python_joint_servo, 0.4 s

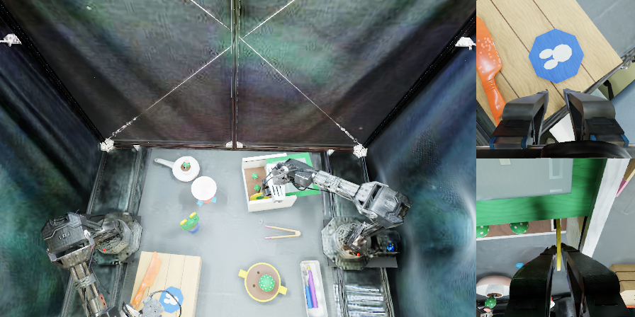R joints -36 1 23 19 58 127, 168 -121 115, -14 29 -95, -98 -16 9, 3. L joints -63 7 14 25 80 -121, -264 242 123, 34 -28 -90, -65 -76 -1, 18. Camera -210 -10 1220, 43 -1 -90, 2 -100 2
right.servo_j([-0.623, 0.019, 0.395, 0.336, 1.007, 2.223])
right.gripper.move(0.003)
left.servo_j([-1.101, 0.126, 0.239, 0.433, 1.399, -2.105])
left.gripper.move(0.018)

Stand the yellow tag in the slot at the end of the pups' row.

right.servo_j([-0.623, 0.041, 0.416, 0.345, 0.968, 2.204])
right.gripper.move(0.000)
left.gripper.move(0.017)
